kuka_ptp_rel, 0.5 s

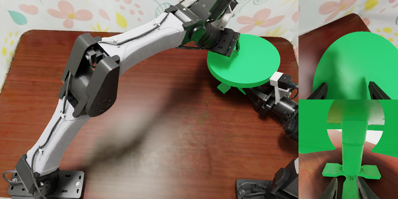R joints -26 124 20 78 -74 -28, 320 -282 44, 66 74 -12, 75 -66 4, 32. L joints -47 140 127 -32 17 -22, 406 -189 131, 25 -68 -69, -60 -67 44, 66. Camera -41 19 677, 43 3 -90, 5 -100 -1

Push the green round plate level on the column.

R: PTP_REL {A1 -0.33, A2 -1.50, A3 -0.17, A4 -1.72, A5 -0.29, A6 -0.74}
R: GRIP(59.3)
L: PTP_REL {A1 -0.22, A2 0.33, A3 1.05, A4 -0.88, A5 0.19, A6 -0.03}
L: GRIP(66.0)
